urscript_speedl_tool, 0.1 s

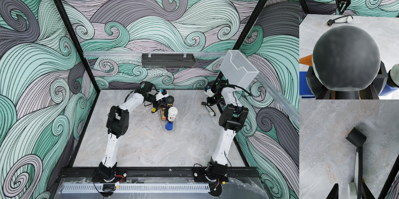R 499 778 629, -2 97 24, 95 -6 32, 29. L 117 704 568, 87 50 3, 5 -3 -100, 50. Camera 869, 0 75 66, 100 0 0

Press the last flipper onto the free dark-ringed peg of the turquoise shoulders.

speedl(in_tool([0.000, 0.000, 0.000, 0.00, 0.05, 0.03]), a=5) # right
rq_move(179) # right
speedl(in_tool([0.000, 0.000, 0.000, 0.00, 0.00, 0.00]), a=5) # left
rq_move(126) # left
